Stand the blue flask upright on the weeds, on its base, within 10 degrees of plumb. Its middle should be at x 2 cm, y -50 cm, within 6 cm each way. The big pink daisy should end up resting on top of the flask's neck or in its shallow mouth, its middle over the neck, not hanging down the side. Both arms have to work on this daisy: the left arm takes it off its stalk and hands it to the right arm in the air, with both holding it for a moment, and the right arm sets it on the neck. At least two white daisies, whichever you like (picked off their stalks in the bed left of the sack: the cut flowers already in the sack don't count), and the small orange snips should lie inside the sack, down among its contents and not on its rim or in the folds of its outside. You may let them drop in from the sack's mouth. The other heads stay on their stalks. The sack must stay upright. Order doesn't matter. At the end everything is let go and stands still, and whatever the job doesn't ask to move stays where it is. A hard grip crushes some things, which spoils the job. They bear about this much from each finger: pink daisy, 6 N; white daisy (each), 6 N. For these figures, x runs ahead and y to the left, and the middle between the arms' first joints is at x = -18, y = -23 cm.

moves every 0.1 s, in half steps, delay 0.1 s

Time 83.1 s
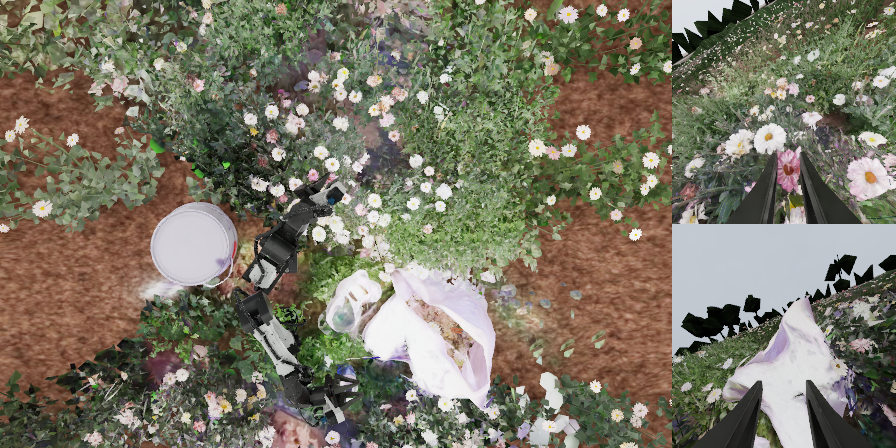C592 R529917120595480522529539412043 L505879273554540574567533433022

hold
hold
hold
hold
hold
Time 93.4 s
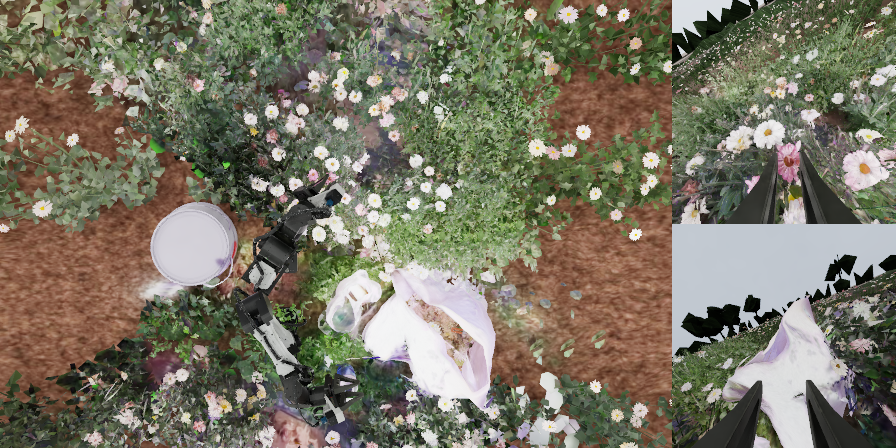C592 R529917120595480522529539412043 L504879271555540574566533433022

L501502504
L501502504
hold
hold
L500496502
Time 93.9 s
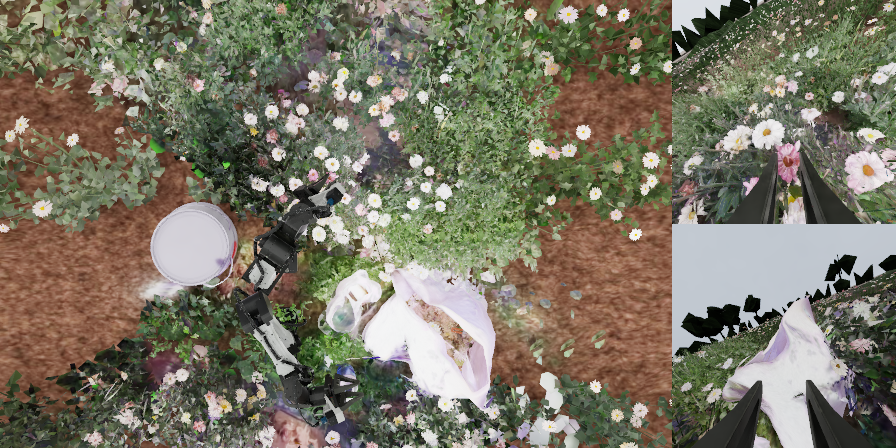C592 R529917120595480522529539412043 L505880272554541573566533433022

L502496500
L502494500
L500490498
L498490498
L499492496
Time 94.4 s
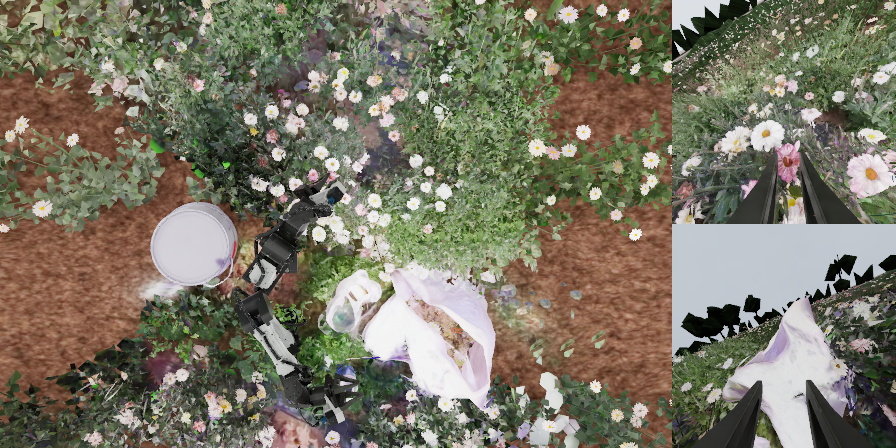C592 R529917120595480522529539412043 L505880272554541573566533433022

L496494497
L497494495
L497496495
L499496496
L498498498
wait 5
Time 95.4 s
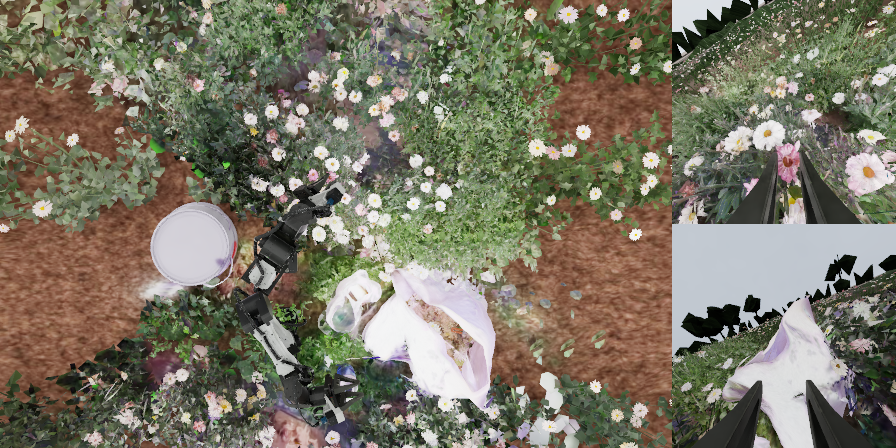C592 R529917120595480522529539412043 L505880272554540574566533433022

L500500502500500500513
L500502502500500500513
L500502502500500500508
hold
L502506500
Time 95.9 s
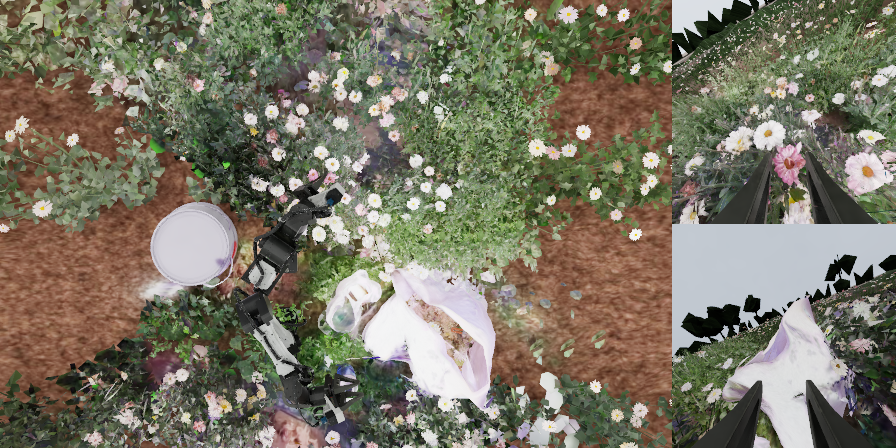C592 R529917120595480522529539412043 L505879272555539574567533433035

L504508503
L504508503
L504504503
hold
hold
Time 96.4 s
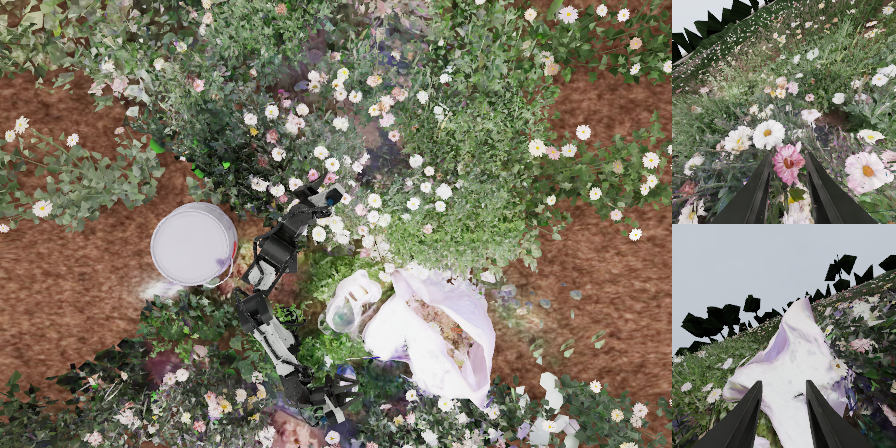C592 R529917120595480522529539412043 L505880272555540574567533433035

hold
L502504502
L501504504
L502502502
hold
L498496500
hold
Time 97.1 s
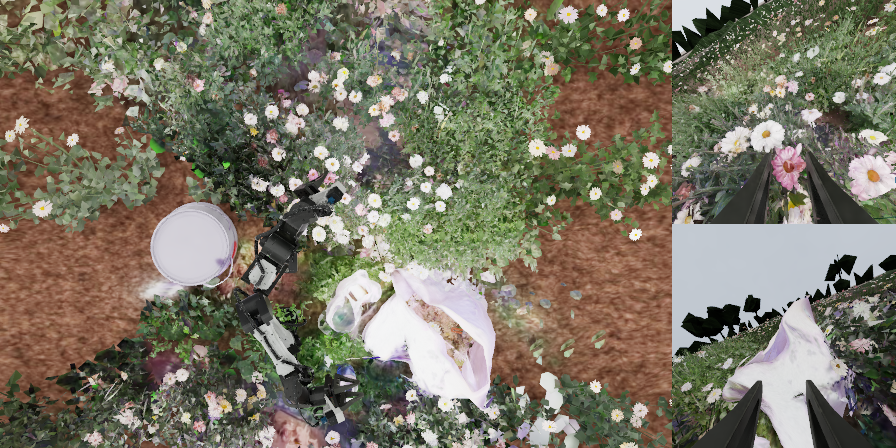C592 R529917120595480522529539412043 L505881273554541574566533433035

hold
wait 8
L500498498500502500491
L500498498500502500491
L502500498500500500495
L504504499
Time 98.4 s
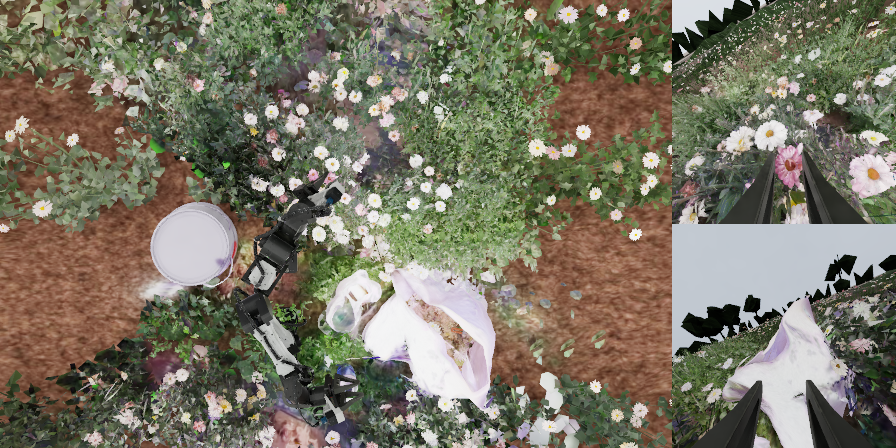C592 R529917120595480522529539412043 L505879272554539574567533434027

L502506500
L500506502
L499506504
L500506502
L500506502498500502495
L499506504498498502495
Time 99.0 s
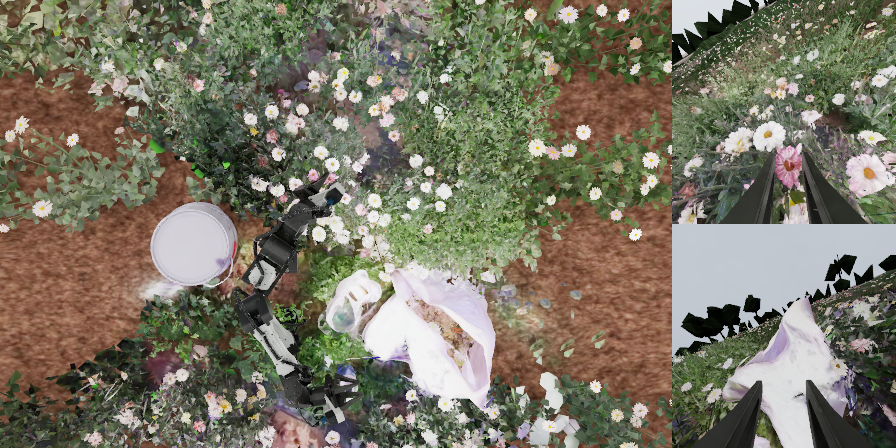C592 R529917120595480522529539412043 L505879272555539574566533433025

L497506504
L497506504
L499506504
L499506504
L499504504
L500504502
L500504502
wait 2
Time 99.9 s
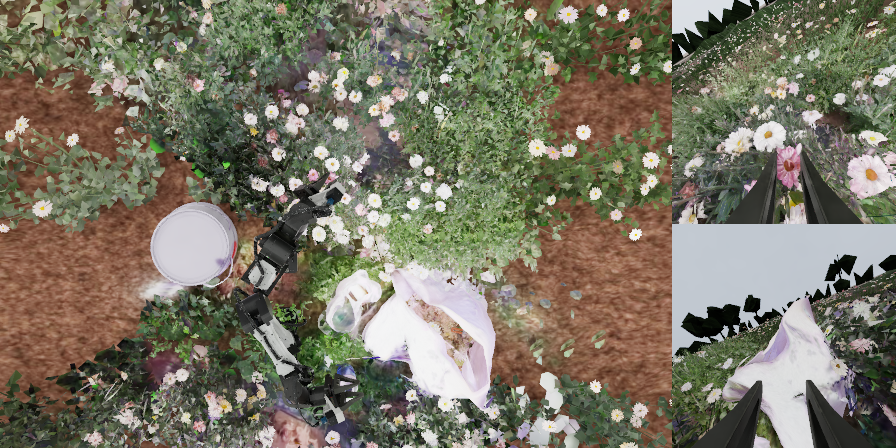C592 R529917120595480522529539412043 L505880272554539574567533433023

hold
hold
hold
hold
hold
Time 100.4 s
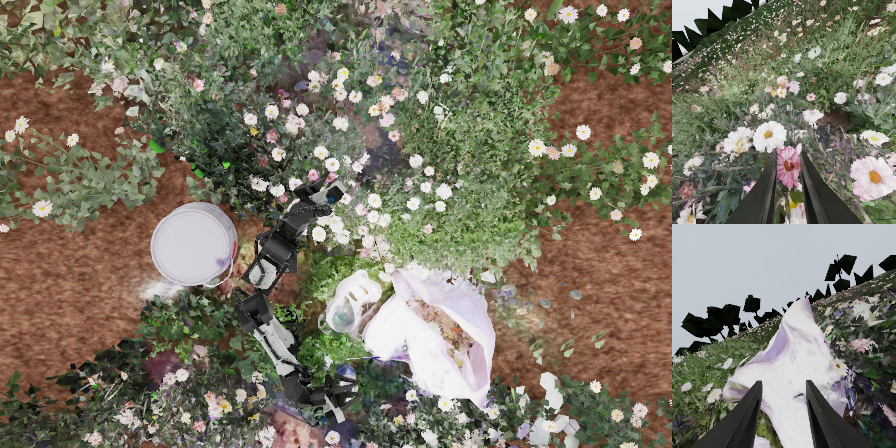C592 R529917120595480522529539412043 L505880273554540574567533434023

hold
hold
L499492494
L499484492502502498500
L502452486516504489500
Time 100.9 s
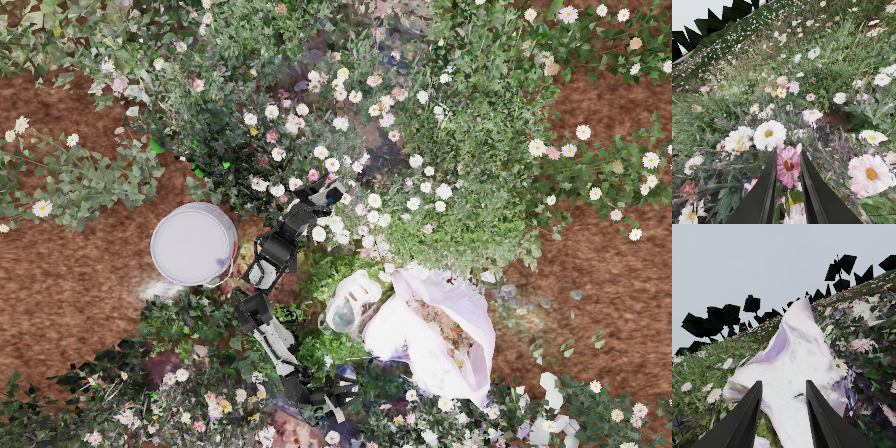C592 R529917120595480522529539412043 L505879272554540574567533434023

L509428485528506479500
L505438485526506480500
L499444482526506480500
L496454487521504483500
L499454492521504485500
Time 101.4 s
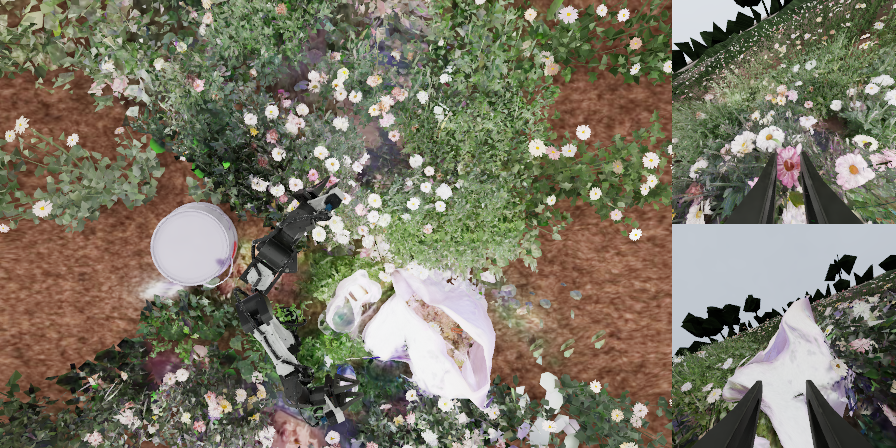C592 R529917120595480522529539412043 L505876270557534575567534434023

L502454498519502487500
L506454499519504487500
L504454501519502487500
L504454499519504487500
L504454501519502487500
L504454499519502487500
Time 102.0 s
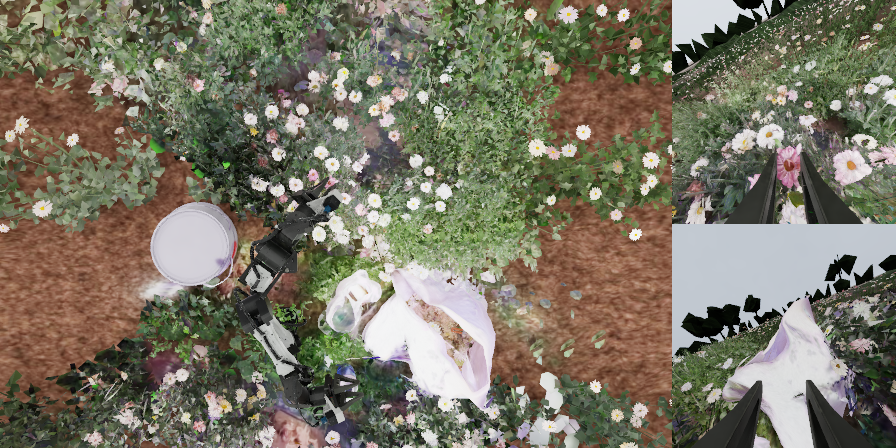C592 R529917120595480522529539412043 L505876269557533575567534434023

L505456497519504487500
L502456498516502489500
L502460498516502491500
L502492500
L505520507493502507500
